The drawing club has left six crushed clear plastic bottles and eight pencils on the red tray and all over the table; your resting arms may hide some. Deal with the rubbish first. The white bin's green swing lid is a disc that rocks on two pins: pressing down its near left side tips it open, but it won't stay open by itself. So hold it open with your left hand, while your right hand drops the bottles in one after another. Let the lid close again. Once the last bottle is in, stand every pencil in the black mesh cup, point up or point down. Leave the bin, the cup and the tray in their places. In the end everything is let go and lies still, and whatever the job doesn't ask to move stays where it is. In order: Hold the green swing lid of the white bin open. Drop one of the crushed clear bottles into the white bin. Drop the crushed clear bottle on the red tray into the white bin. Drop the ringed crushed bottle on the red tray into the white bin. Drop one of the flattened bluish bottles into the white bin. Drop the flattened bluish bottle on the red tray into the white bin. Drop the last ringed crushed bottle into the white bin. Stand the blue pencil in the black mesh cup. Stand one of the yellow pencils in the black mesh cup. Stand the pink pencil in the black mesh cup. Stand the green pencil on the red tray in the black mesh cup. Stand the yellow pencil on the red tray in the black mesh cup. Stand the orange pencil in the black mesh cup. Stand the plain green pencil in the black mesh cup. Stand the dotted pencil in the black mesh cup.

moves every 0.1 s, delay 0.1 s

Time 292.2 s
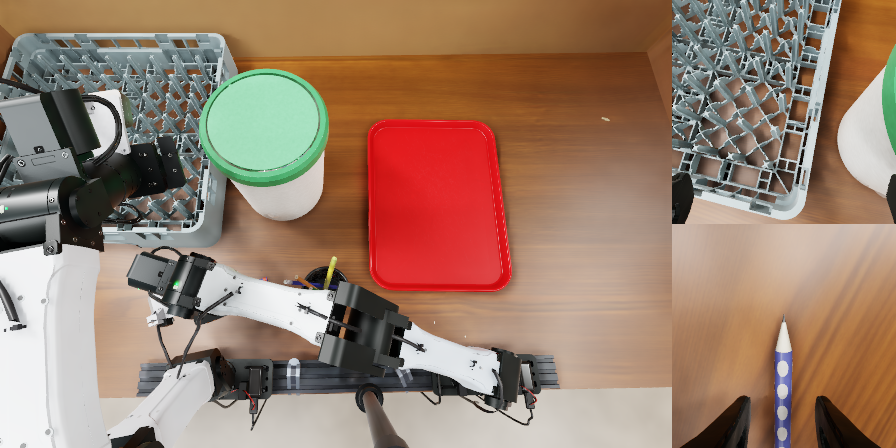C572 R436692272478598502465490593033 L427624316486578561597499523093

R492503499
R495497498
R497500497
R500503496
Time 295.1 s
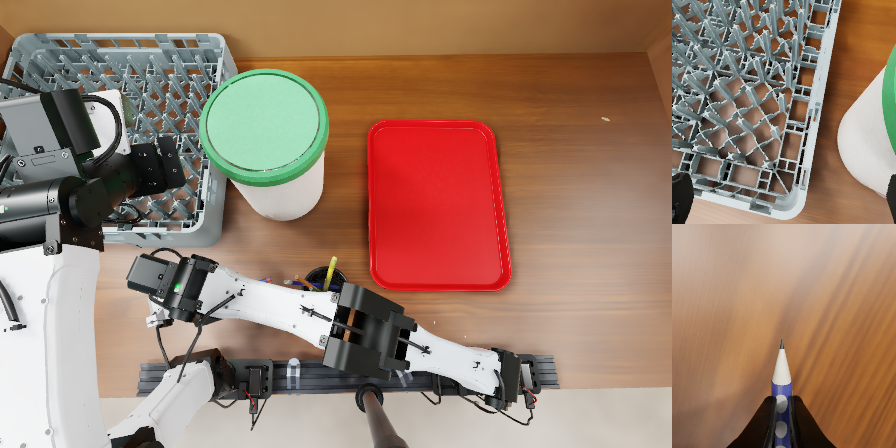C572 R437684273472596506470486594009 L427624316486578561597499523093

R529389538514524528492
R536401534513524525492
R544418524510520517492
R550429517508516511492
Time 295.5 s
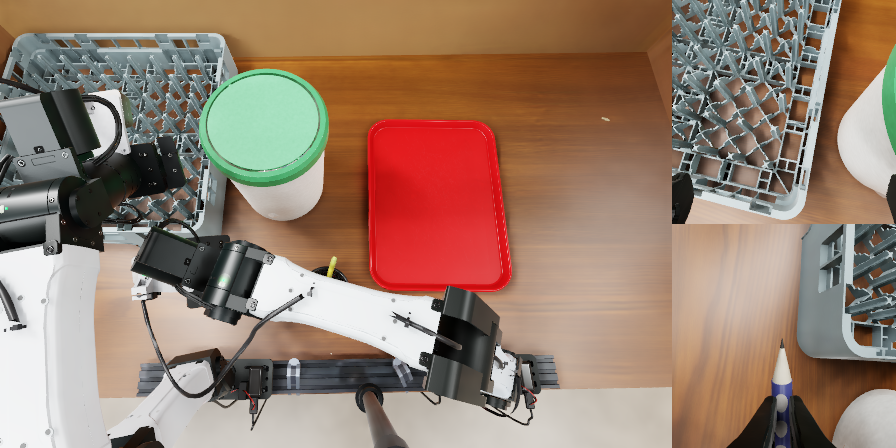C572 R442651282448581527498467594009 L427624316486578561597499523093

R550447503504506503492
R550462492500497496492
R545474486499497499492
R541478484499499506492
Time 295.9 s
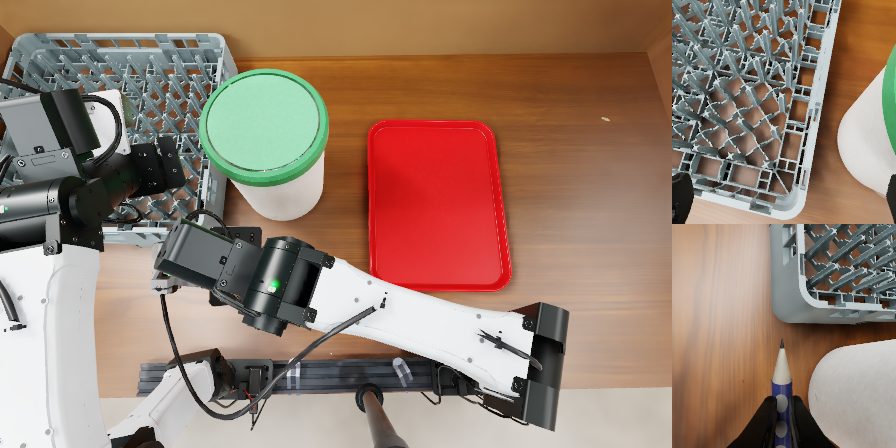C572 R456638282450580532504465594009 L427624316486578561597499523093

R545477485500507519492
R548473487502514531492
R551472492502522538492
R550475498501527541492
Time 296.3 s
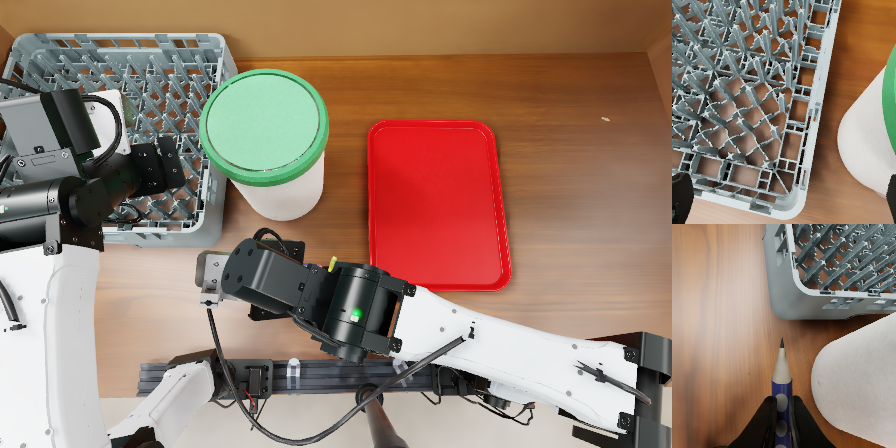C572 R470632278433563540522466591009 L427624316486578561597499523093

R546482503499531542492
R545489508498532541492
R541494511498531536492
R539497512498529532492
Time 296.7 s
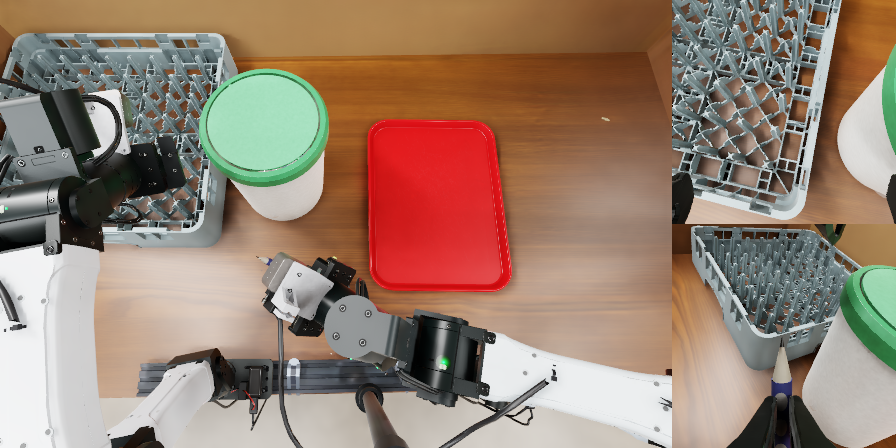C572 R478626277424531557554481582009 L427624316486578561597499523093

R533522509498524521492
R529547505498520511492
R528563499498514503492
R527568495499510499492
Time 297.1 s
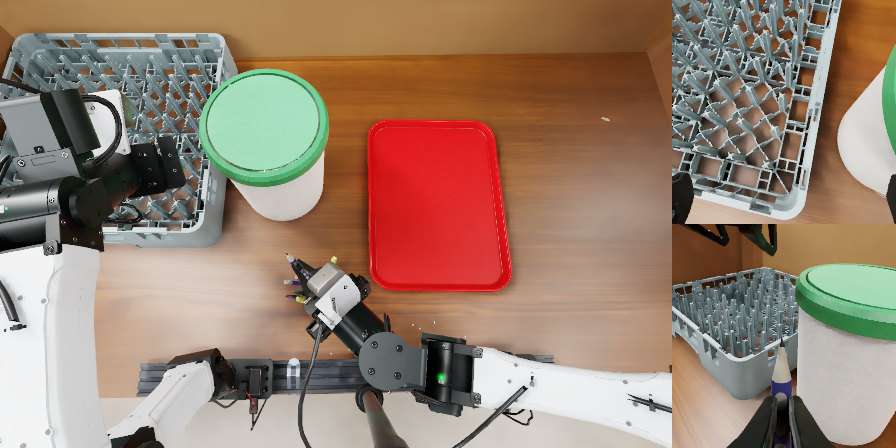C572 R485634278431513571572498569009 L427624316486578561597499523093

R527561493500507499492
R526556492500505499492
R522545494500504498492
R519535497500504497492
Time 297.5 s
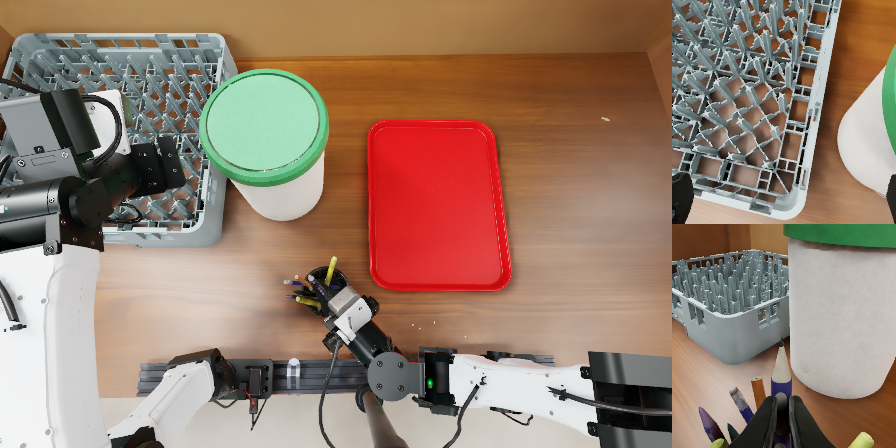C572 R491653274434513574575499566009 L427624316486578561597499523093

R512513501500504500492
R508498504501503501492
R506493504501502502526
R506493504501502502526
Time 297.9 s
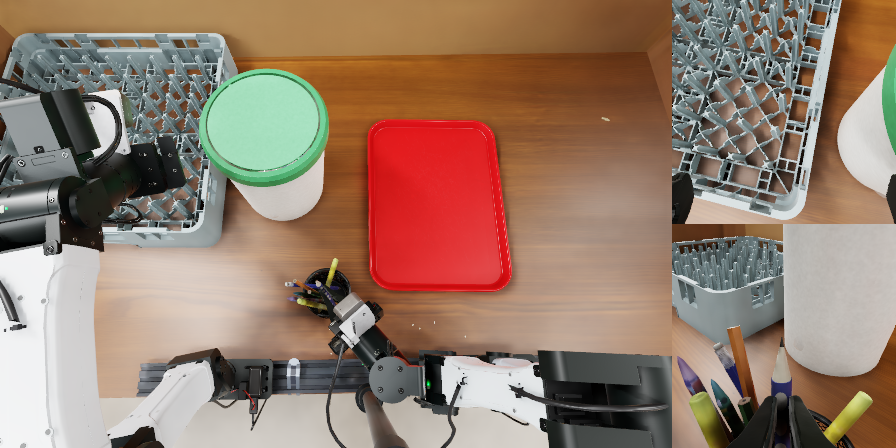C572 R493659274436514575576498565015 L427624316486578561597499523093

R506493503501502503518
R505493503501502502500
R506493503
R506494503
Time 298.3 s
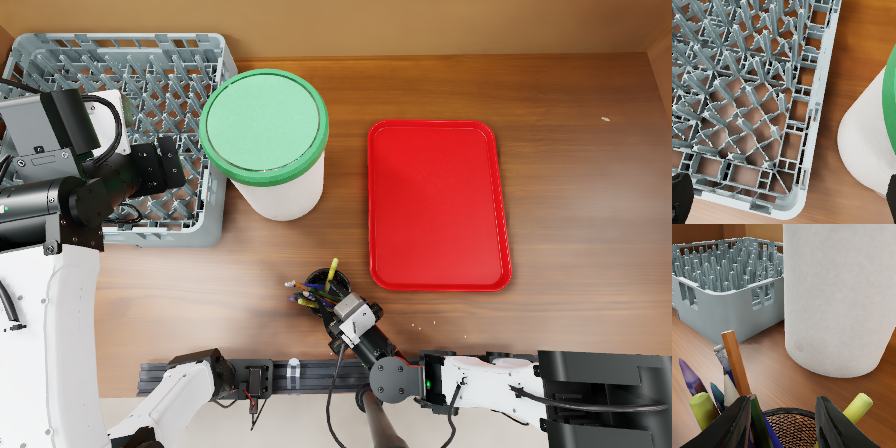C572 R493659274436514575576498565033 L427624316486578561597499523093

R505495503
R504498502
R503500501
R502500501
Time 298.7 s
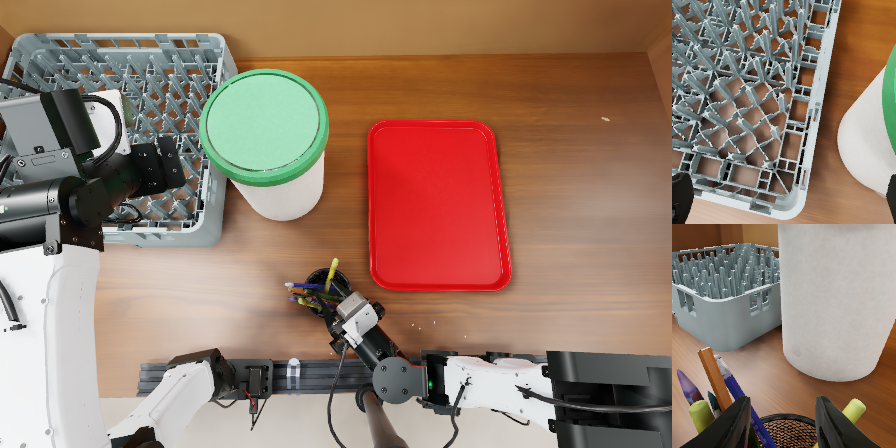C572 R494657274436512576577499564033 L427624316486578561597499523093

R502501501
hold
hold
hold
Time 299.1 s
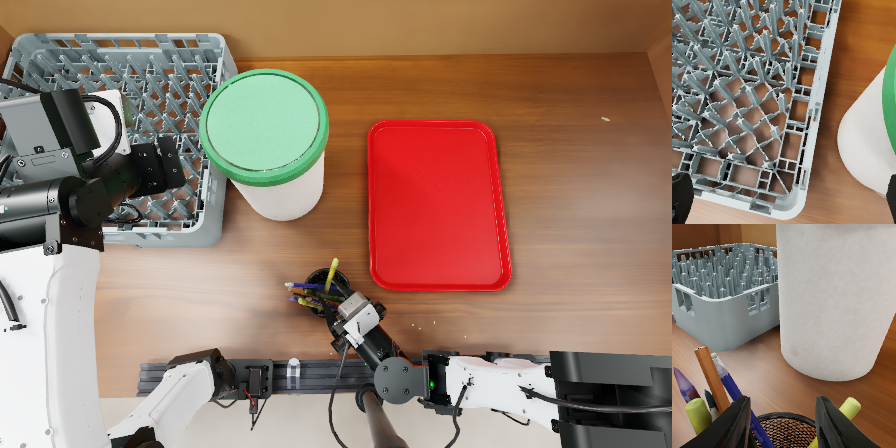C572 R494657274437512576577498564033 L427624316486578561597499523093

hold
R508496491499500501500
R516491481499499502500
R524478469498500506540
R527469462497501508540
R529468465497503510540
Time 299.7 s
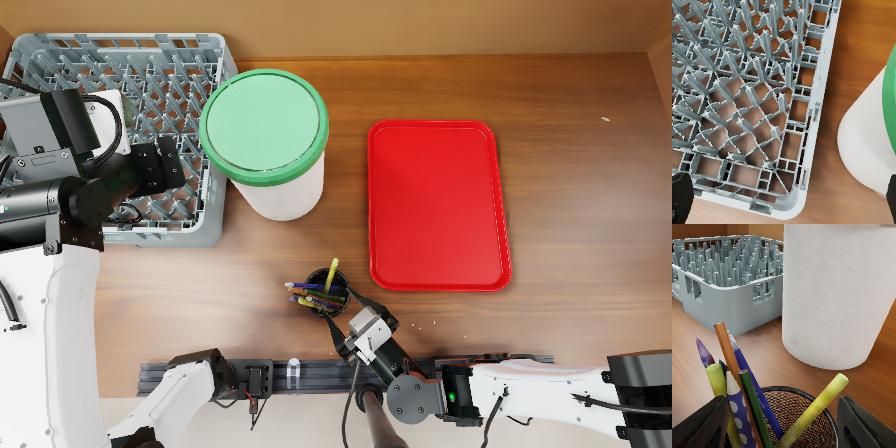C572 R500656266434515574574493567063 L427624316486578561597499523093

R529469471496506512521
R522475481497508510510
R515477488496508511500
R507480493495507513500
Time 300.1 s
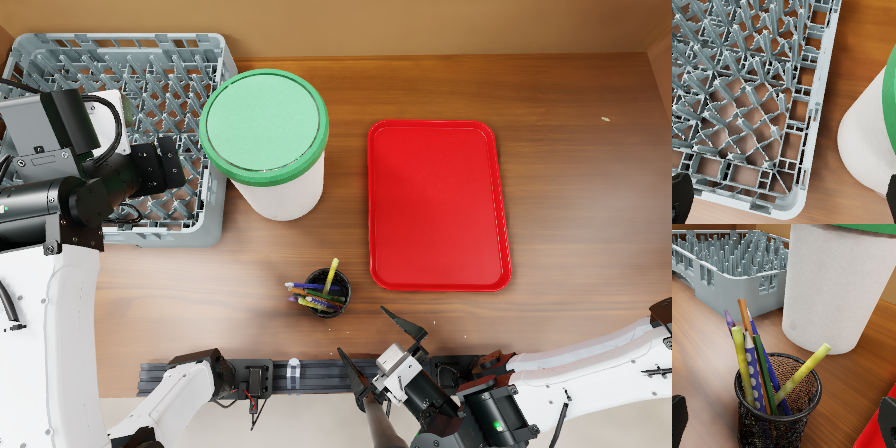C572 R510653257434516574573487567093 L427624316486578561597499523093

R500482496494505513500
R497483496495503512500
R496486496496501508500
R495487496497501506500
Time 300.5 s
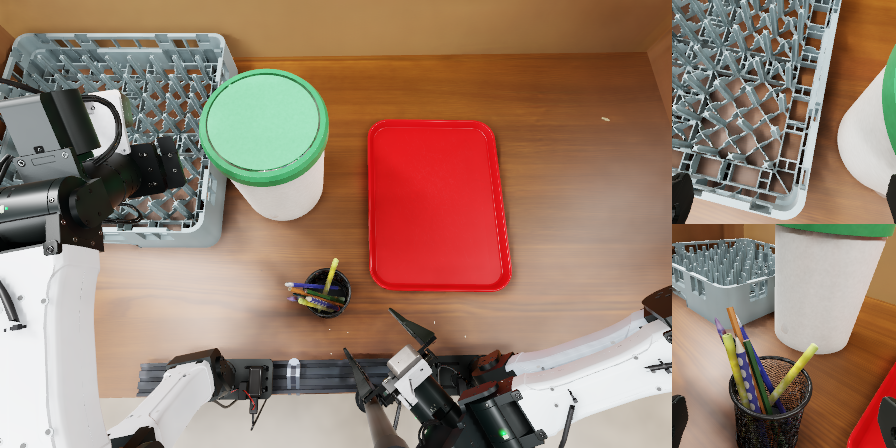C572 R512651256437514576576493564093 L427624316486578561597499523093

R495488496497500506500
R496490496498500505500
R498495497
R498497498
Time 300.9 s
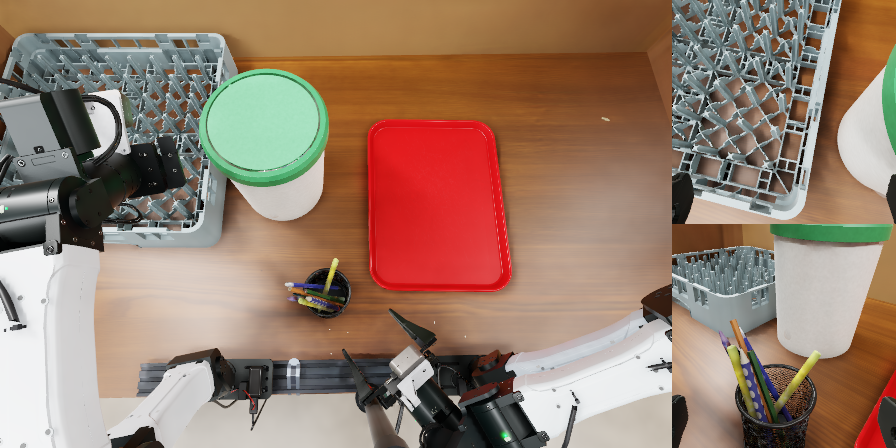C572 R511648256437512577577498563093 L427624316486578561597499523093

R498498498
R498499498
R498500498
R498500498
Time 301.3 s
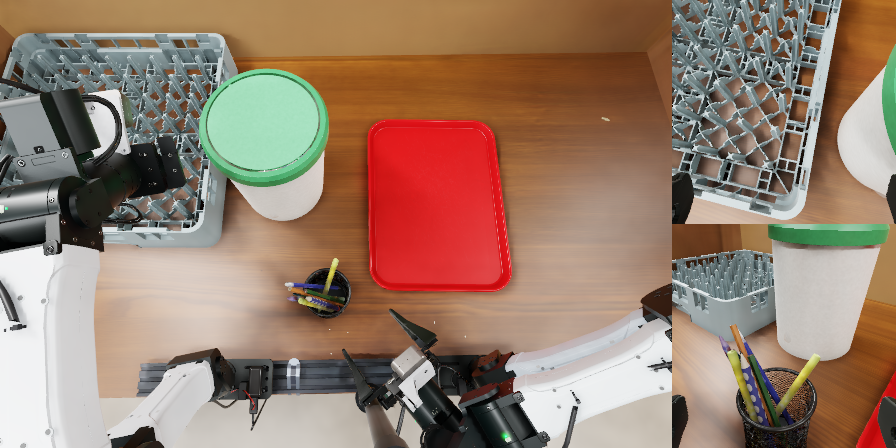C572 R511648256437512577578499563093 L427624316486578561597499523093

R498500498
R498500498
R498500498
R498500498
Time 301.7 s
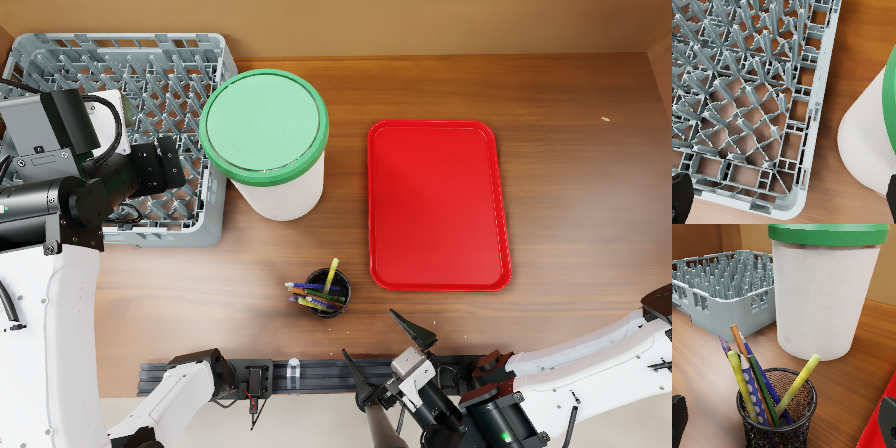C572 R511648256437512577578500563093 L427624316486578561597499523093

R498500498
R498500498
R498500498
R499500498
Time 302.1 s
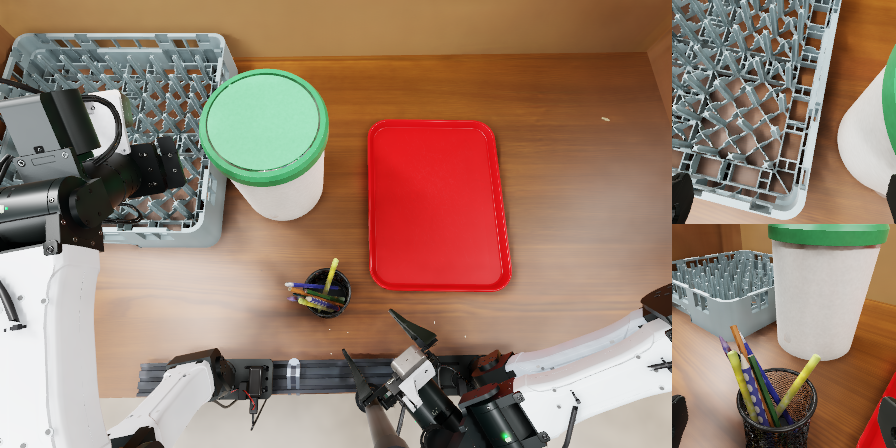C572 R511648256437512577578500563093 L427624316486578561597499523093

hold
hold
R499500499
R498500498
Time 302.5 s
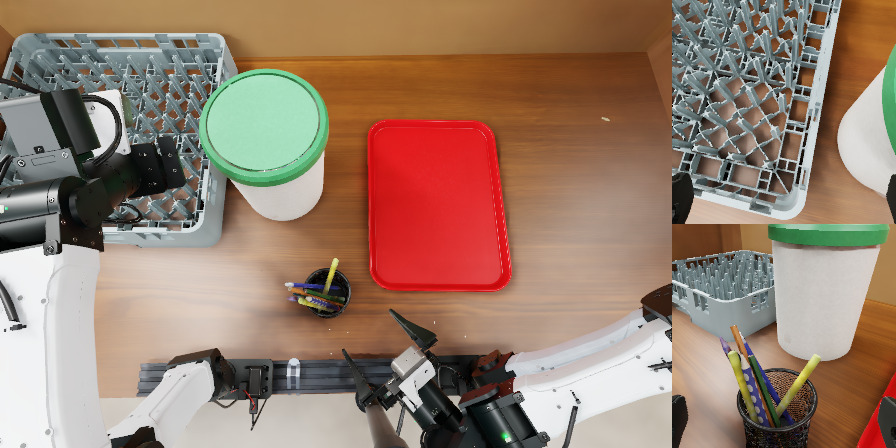C572 R511648256437512577578500563093 L427624316486578561597499523093

R499500498
R499500499
done
